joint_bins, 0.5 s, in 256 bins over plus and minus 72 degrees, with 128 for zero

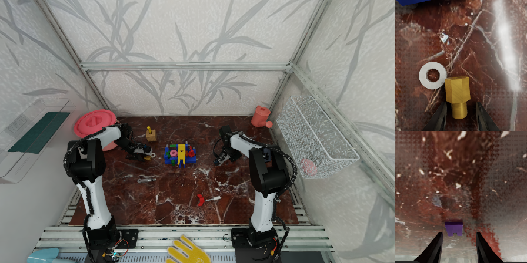R joints 13 115 77 -44 19 -108, 395 -267 23, 20 -28 -94, 87 50 4, 42. L joints 4 127 93 -64 26 106, 390 258 14, -9 -46 -88, -98 18 1, 33. Camera -53 -57 797, 64 0 -77, 0 -100 0

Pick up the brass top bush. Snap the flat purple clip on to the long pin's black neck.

128 128 128 128 128 128 112 128 128 128 128 128 128 90
